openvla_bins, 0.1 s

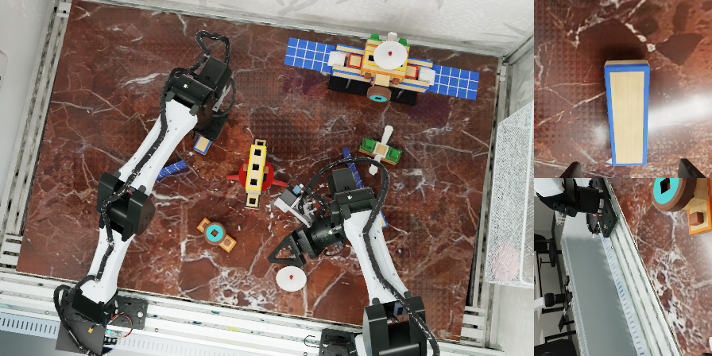R 30 151 1191, -81 40 42, 37 -21 90, 82. L -144 -118 1331, 0 17 99, 90 43 -7, 53. Camera 1361, 0 -17 -98

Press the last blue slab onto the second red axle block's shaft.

128 128 128 128 128 128 221 128 130 136 128 128 128 148
